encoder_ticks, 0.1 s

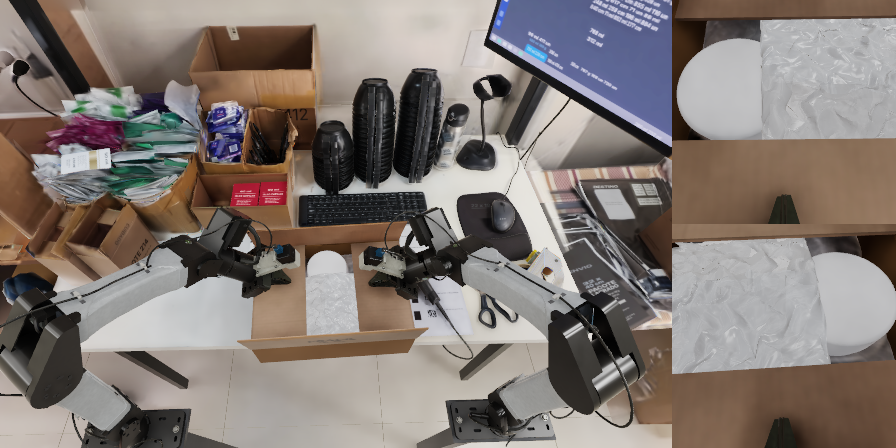R joints 26 88 57 -31 -40 -51, 263 -130 134, 4 74 -67, 100 -4 1, 0. L joints -36 96 67 -29 34 42, 272 65 139, 3 -71 -70, -100 -4 0, 0. Camera -96 -46 911, 55 0 -83, -3 -100 -1
2349,3048,2692,1699,1593,1465,0,1635,3145,2811,1722,2432,2523,0

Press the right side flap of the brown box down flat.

2349,3058,2691,1698,1593,1473,0,1634,3144,2793,1734,2422,2517,0
